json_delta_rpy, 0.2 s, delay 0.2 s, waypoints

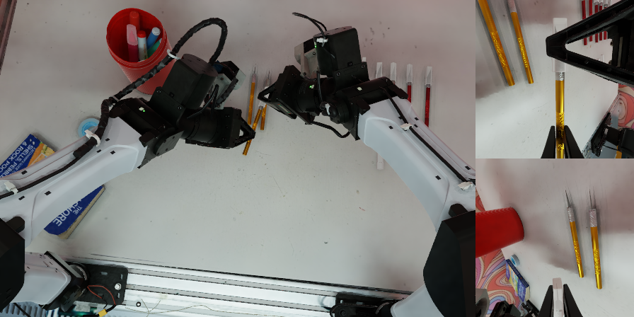R 388 -26 79, 16 68 -72, -19 -69 -70, 9. L 310 2 86, 12 -71 -69, -15 -70 70, 7. Camera 140 4 746, 18 2 -98, 11 -99 0

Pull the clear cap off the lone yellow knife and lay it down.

{"right": {"position": {"x": 31.2, "y": -8.0, "z": 9.3}, "rotation": {"roll": -0.6, "pitch": -6.0, "yaw": -3.1}, "grip": 0.00}, "left": {"position": {"x": -27.6, "y": 0.6, "z": -13.2}, "rotation": {"roll": 1.0, "pitch": 6.3, "yaw": -2.6}, "grip": 0.00}}
